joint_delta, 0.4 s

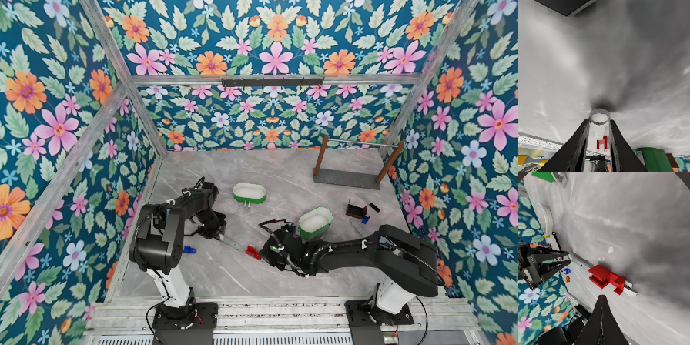R joints 63 97 42 11 1 90, 188 63 50, 33 62 -71, -33 -63 -70, 0. L joints -8 102 59 -51 14 -70, 267 223 25, -12 -23 -97, 88 -47 0, 26. Camera -114 71 888, 63 0 -78, -2 -100 -1

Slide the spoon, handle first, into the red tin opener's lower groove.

L493504501500506490474
